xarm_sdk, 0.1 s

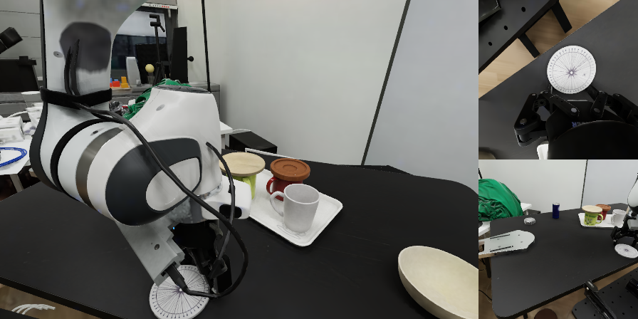R 311 -140 0, 1 0 -100, 59 81 0, 88. Camera 33 -261 392, 89 17 -43, 20 -98 3
arm.set_servo_cartesian([310.8, -139.6, 0.4, 179.8, 0.4, 143.9])
arm.set_gripper_position(849)

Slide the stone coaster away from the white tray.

arm.set_servo_cartesian([287.5, -113.3, 4.4, 180.0, 0.5, 142.5])
arm.set_gripper_position(846)
